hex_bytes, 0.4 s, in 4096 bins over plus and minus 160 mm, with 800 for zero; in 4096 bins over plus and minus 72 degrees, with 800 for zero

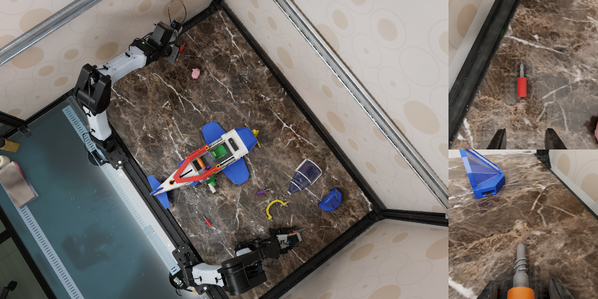R 283 1332 -140, 86 39 31, 34 0 -94, 43. L -210 1254 617, 24 86 45, 86 2 -51, 32. Camera 1346, 0 99 15, 100 0 0

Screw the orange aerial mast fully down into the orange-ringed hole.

8057FC801800800800938800800800800800800A8D
